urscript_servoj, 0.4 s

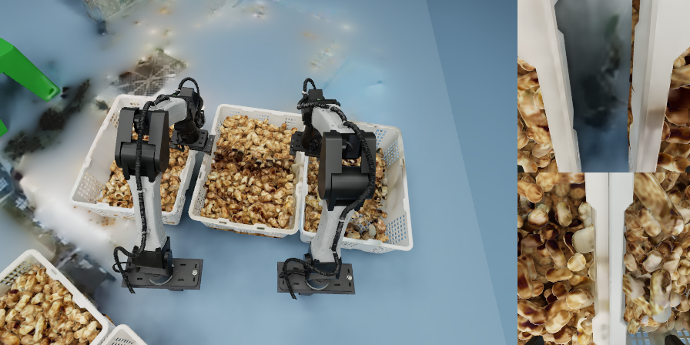R joints 2 109 78 -54 1 10, 366 -196 253, 8 -1 -100, -13 -99 0, 70. L joints -4 125 87 -48 3 4, 414 173 189, 6 -6 -100, -14 -99 5, 93. Camera -162 -36 1075, 49 -1 -87, 3 -100 2
servoj([0.0428, 1.9032, 1.3555, -0.9427, 0.0147, 0.1751]) # right
rq_move(65) # right
servoj([-0.0686, 2.1879, 1.5123, -0.8371, 0.0527, 0.0670]) # left
rq_move(3) # left

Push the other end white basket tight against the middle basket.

rq_move(66) # right
servoj([-0.0654, 2.2263, 1.4693, -0.7442, 0.0592, 0.0700]) # left
rq_move(0) # left
